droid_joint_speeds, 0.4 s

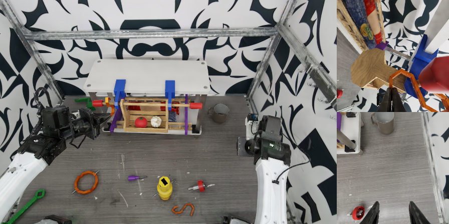R joints -19 63 65 -58 -8 -11, 270 -370 224, 56 -6 -82, -9 -100 0, 44. L joints -16 67 62 -18 25 -95, 349 141 309, 70 -62 -36, 45 -2 89, 4. Camera -110 -83 889, 63 0 -77, -1 -100 -1

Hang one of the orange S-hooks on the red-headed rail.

[0.00, 0.00, 0.00, 0.00, 0.00, 0.00, 0.52, 0.02, 0.08, -0.05, 0.12, 0.02, 0.02, 1.00]
